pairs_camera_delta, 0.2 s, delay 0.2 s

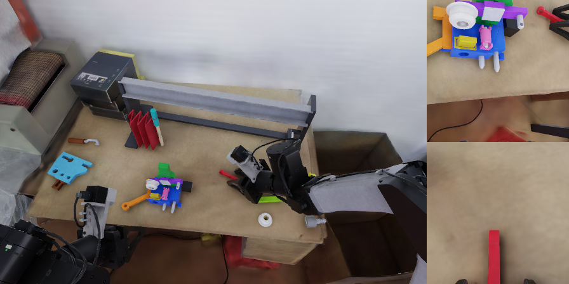R 60 101 736, -69 0 73, 53 -69 50, 39. L -171 189 555, 47 -7 88, 88 -10 -47, 40. Camera 673, 0 -58 -81

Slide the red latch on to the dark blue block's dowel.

R: position x=+0 y=+0 z=+0 grip=-39 | L: position x=+0 y=+0 z=+0 rotation rx=+0.1 ry=+0.1 rz=+0.0 grip=-1
